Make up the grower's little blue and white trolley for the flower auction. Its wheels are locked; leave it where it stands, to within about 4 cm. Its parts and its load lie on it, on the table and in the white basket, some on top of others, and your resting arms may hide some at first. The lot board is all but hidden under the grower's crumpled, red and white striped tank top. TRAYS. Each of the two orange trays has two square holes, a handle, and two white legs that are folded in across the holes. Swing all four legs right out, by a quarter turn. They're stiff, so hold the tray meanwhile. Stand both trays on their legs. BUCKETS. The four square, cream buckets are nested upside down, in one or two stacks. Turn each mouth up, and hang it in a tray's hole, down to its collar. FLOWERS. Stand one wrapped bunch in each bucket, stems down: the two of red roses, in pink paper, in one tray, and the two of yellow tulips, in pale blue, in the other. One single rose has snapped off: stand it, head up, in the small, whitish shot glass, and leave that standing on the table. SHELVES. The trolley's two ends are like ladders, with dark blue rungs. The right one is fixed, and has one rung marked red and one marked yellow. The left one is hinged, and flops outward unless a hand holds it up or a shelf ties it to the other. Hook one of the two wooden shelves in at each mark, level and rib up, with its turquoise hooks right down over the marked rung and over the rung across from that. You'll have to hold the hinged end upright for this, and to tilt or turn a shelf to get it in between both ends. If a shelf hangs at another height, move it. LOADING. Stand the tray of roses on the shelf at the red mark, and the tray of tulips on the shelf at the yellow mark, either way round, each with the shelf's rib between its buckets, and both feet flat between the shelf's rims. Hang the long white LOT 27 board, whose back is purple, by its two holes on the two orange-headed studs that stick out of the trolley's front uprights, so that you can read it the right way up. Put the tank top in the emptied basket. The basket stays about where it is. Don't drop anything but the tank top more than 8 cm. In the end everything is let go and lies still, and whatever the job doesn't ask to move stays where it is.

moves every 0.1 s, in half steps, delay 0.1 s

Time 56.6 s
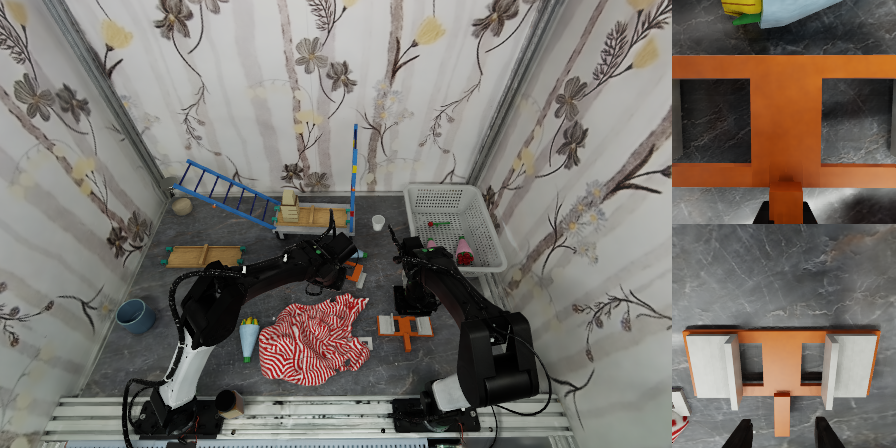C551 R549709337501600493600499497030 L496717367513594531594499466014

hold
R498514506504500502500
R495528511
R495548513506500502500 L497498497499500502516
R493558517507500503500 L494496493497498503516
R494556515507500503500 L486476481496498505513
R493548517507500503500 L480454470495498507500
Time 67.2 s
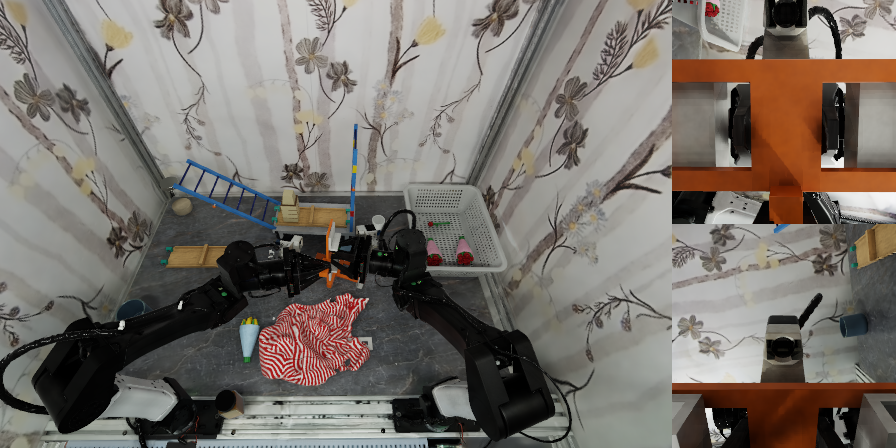C551 R493660355403504523500598481031 L494656343598503518500402518014

L498500499500500500493
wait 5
R502500501
R502500501500500500540
R503500499498500499540
R507500499498498499540
R494502482498490499528 L512500481500506500490
R497502475498486499521 L514500476500510500490
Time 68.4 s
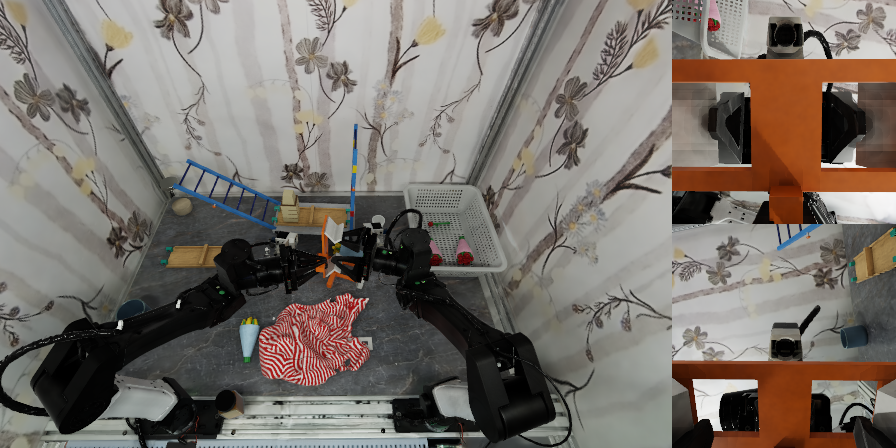C551 R497659358404504529499598482080 L491656347597503523499402518014

R499506467498482499508 L517500470500512500490
R504510469496484500500 L516496472503512499490
R511510474496486500500 L513496475503510499490
R508510482496490498500 L508496482503508499490
R505510489496492498500 L505496489503506499490
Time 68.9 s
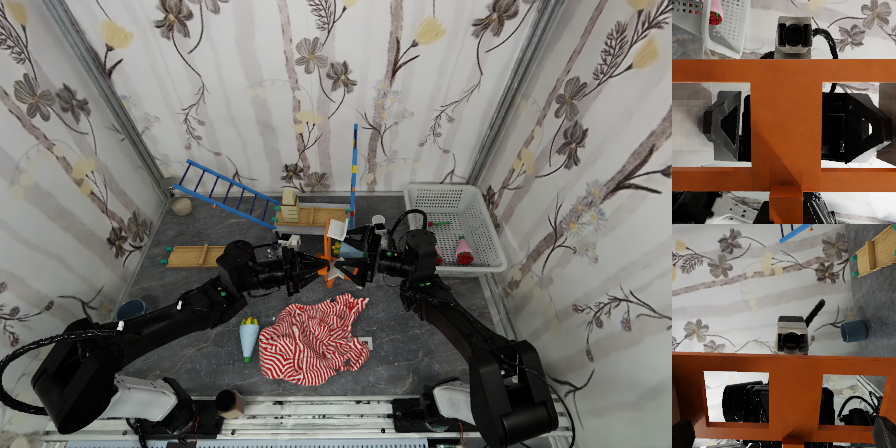C551 R499659355403503525499598483093 L493656344598504521500402519014

R500510494496494498500 L501498492
R501510498496496498500 L500498494
R501510498 L500498496
R500510500
R500510500
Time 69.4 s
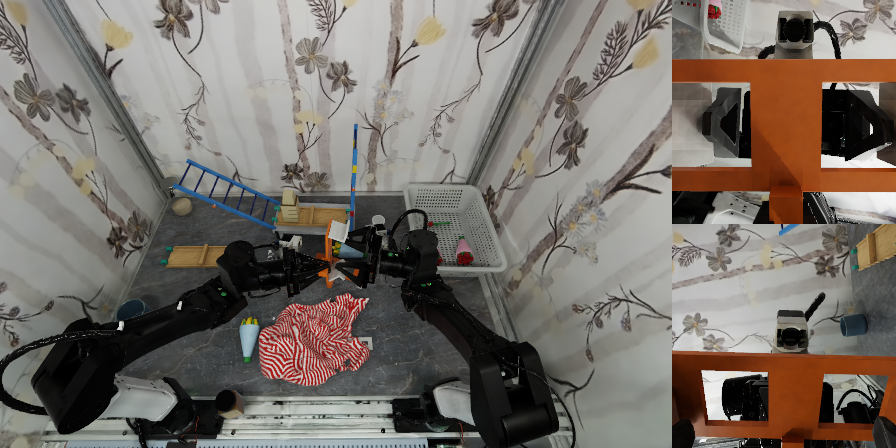C551 R499658354403503523499599483094 L493656344598504519500402519014

R499510502
R499510502
R499508502
R500508504
R500506504
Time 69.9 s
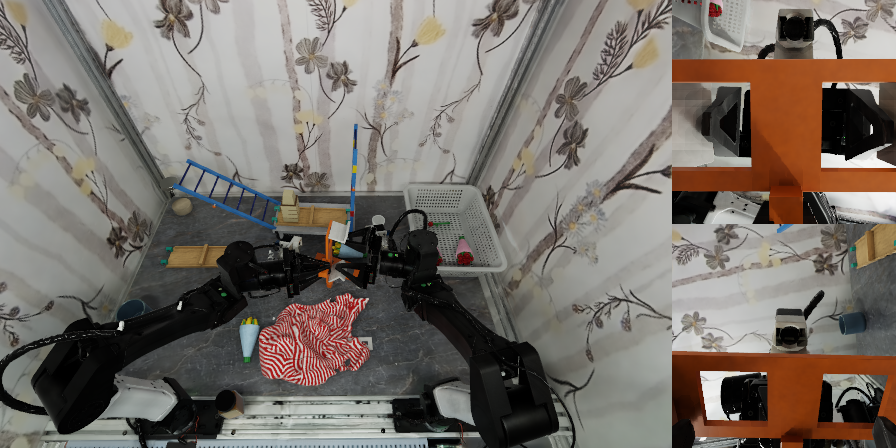C551 R499659354403504522500598482094 L493656343598504518500402519014

R500506504 L500496500
R500504504 L499496502
R500502504 L499494502
L499494502
L499494502
L499492502
L499492502
L499492502
L500492500
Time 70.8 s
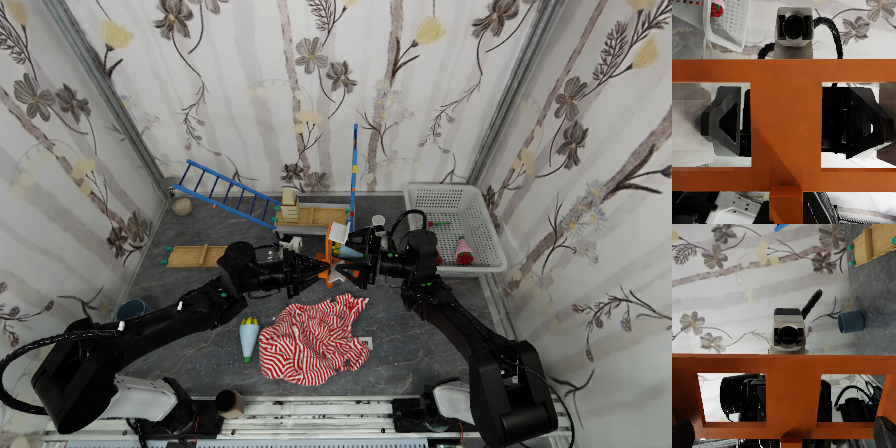C551 R499660354402504522500598482094 L493657343598504518501402518014

L500492500
L499494502
L502492501
R492498503502502501500 L500494500
R487496505504502502500 L499494502
R484514502506502502500 L500494500
R482532497507502503500 L500492500
R483556489 L503492497
R486578481500500500500 L505490493
R488572482494498498500 L505476493505504493490
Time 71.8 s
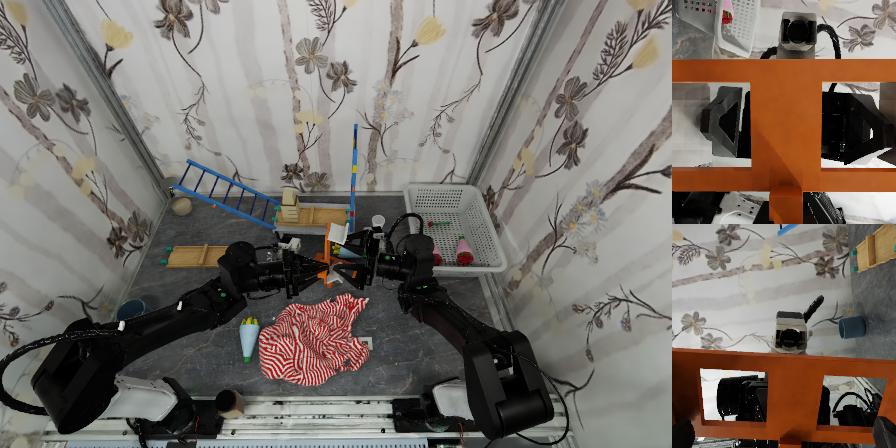C551 R498663355403502523498599485094 L492660344598508520504402521014

R491560485489498495500 L507462494509506489490
R492536484489496495500 L509456495512506488490
R494518484493496497500 L506462496508504490490
R494496489489496495500 L505462498508504490490
R495474491487496495500 L505462498508504490490
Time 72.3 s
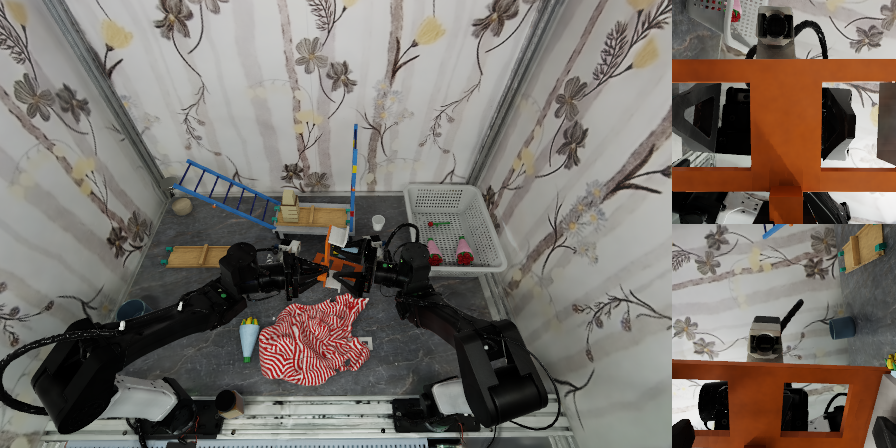C551 R497670354403503524499598481094 L492661344598509519505403522014

R494448498489496495500 L505464498508502490490
R496430500494496498500 L504470502508500492490
R496424498496496498500 L500490504
R498422499496496498500 L496510509497494503490
R499412497 L494524508493494506490
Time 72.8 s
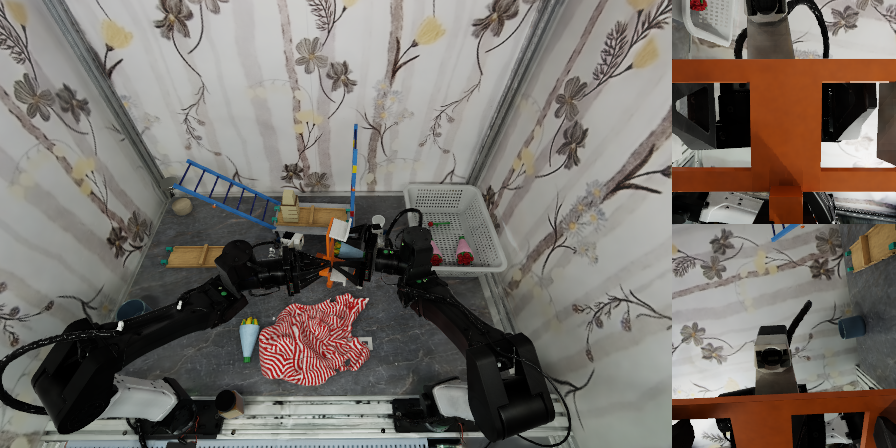C551 R497659357403506524500597477094 L494652342599500516497401514014

R497398497506494502500 L495534507489496511490
R498402490514494504500 L496546505486496514490
R497414486519494506500 L498562506480498518490
R497430481524494505500 L500576504476498521490
R497436481527494507500 L500582506474498522490
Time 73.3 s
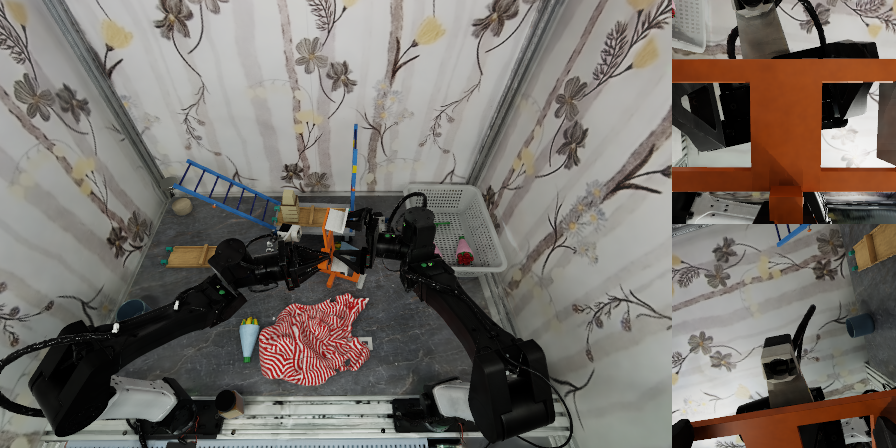C551 R497651360403509525502596471094 L493646343598492517491401507014

R499458476529494508500 L500580506474498522490
R501480470533494509500 L500578506474498520490
R505516463527492507500 L498572510477496519490
R508542456524490505500 L498564510480496518490
R532530448517488505500 L497544512486494512490
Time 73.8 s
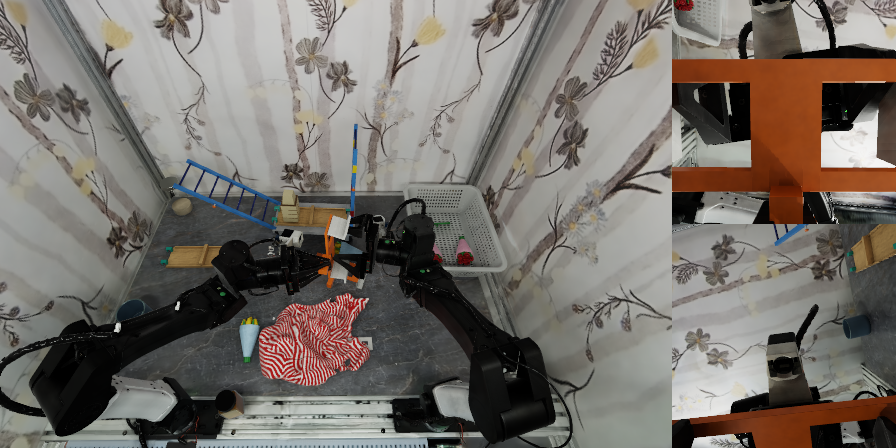C551 R498656358403508524501596473094 L494651342599499515496401513014

R557512446517486505500 L498522510493494506490
R577482450519490506500 L496506509
R581464451524492505500 L498498510
R552462459523490503500 L499496508
R525472467519490501500 L498494506
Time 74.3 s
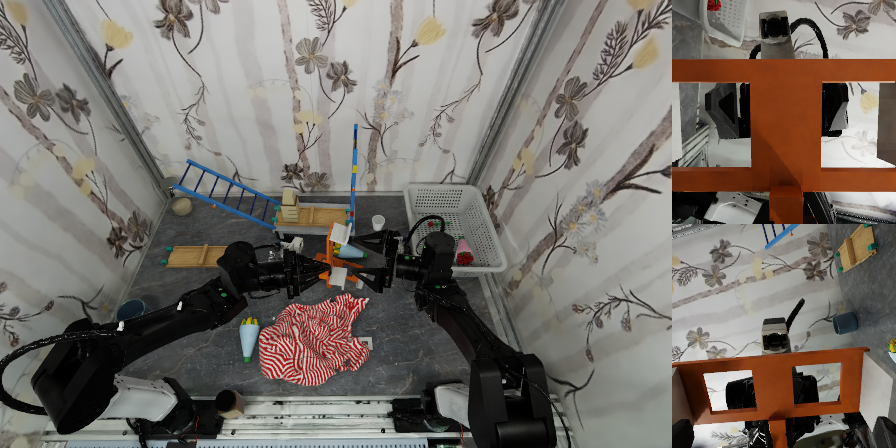C551 R511662354404506526499596474094 L494656342599504516501402518014

R505484472515490500500 L498494504
R497484475513490501500 L498494504
R497484477513492501500 L499494502
R497484477513492501500 L500494500
R498484478513492501500 L501494498
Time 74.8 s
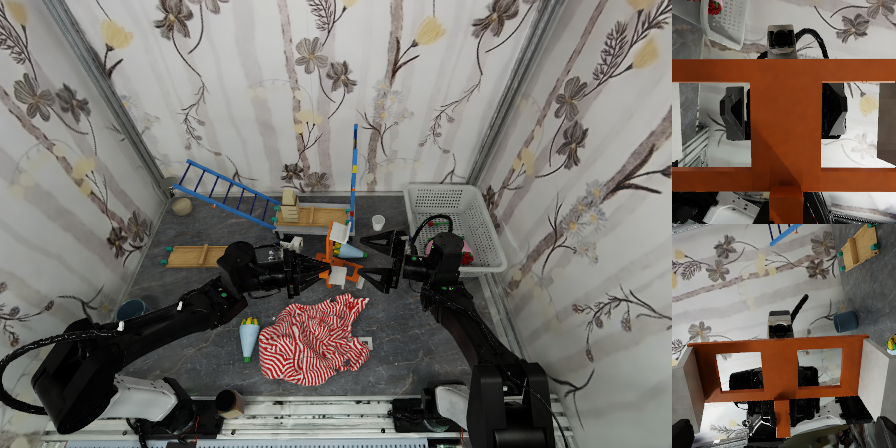C551 R513661353403505525499597476094 L494656343598504517501402518014

R499484482513494501500 L500494500
R498486488511496500500 L500494500
R499492493506498500500 L500494500
L501496498
L500494500
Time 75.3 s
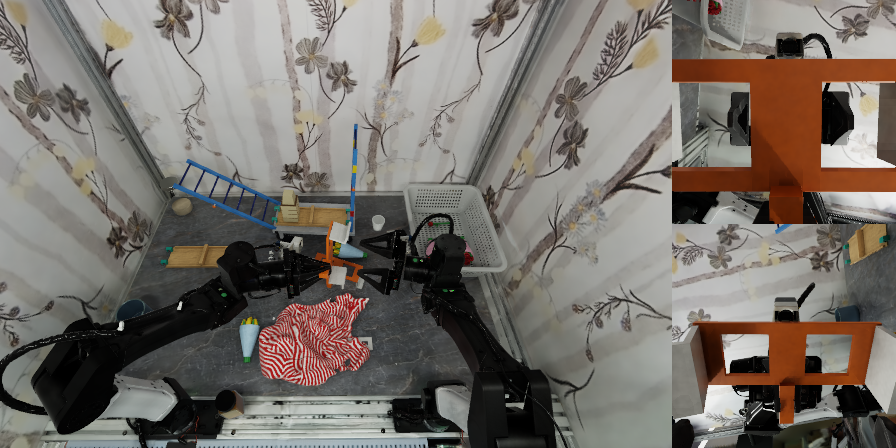C551 R512659350402504522499598481094 L494656343598504517501402518014

L500496500
hold
hold
hold
hold
